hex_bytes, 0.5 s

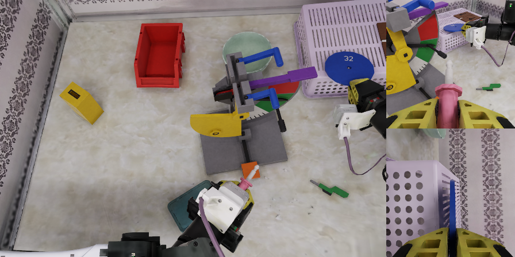R 276 745 421, -41 17 90, 4 -98 20, 5. L 3 626 154, 58 32 75, 79 0 -61, 15. Camera 853, -12 91 41, 99 13 0

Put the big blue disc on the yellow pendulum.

A0C81860692A7FFA71FFF800800800800800800FFF
